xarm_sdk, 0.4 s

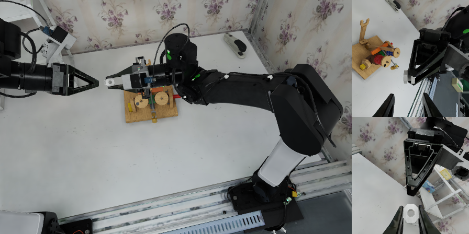R 290 67 280, 6 100 -3, 70 -2 71, 21. L 285 117 293, 12 -86 -50, -65 -45 61, 39. Camera -115 -8 712, 52 -12 -84, -21 -98 0
right.set_servo_cartesian([289.7, 66.6, 280.0, 92.6, -44.5, 174.8])
right.set_gripper_position(192)
left.set_servo_cartesian([285.4, 116.7, 292.8, 129.2, -37.9, -18.4])
left.set_gripper_position(357)

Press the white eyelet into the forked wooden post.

right.set_servo_cartesian([289.5, 66.4, 278.9, 92.7, -44.7, 174.7])
right.set_gripper_position(0)
left.set_servo_cartesian([290.1, 100.5, 284.0, 128.8, -38.1, -17.9])
left.set_gripper_position(354)
